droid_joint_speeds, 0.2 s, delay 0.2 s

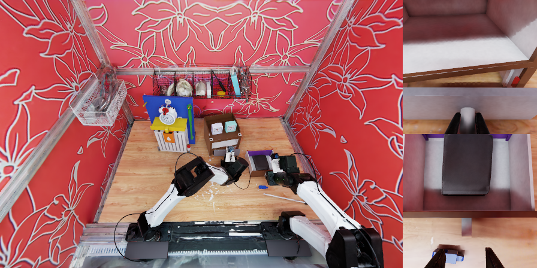R joints 3 54 28 -35 -1 -1, 233 -294 78, 50 3 -87, 5 -100 0, 42. L joints -59 138 83 19 -54 -31, 397 -90 36, 94 2 -34, 2 -100 1, 14. Camera -153 63 862, 66 0 -75, -1 -100 -1

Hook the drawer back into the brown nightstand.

[0.00, 0.00, 0.00, 0.00, 0.00, 0.00, 0.55, 0.05, 0.00, 0.00, 0.03, 0.03, 0.04, 1.00]
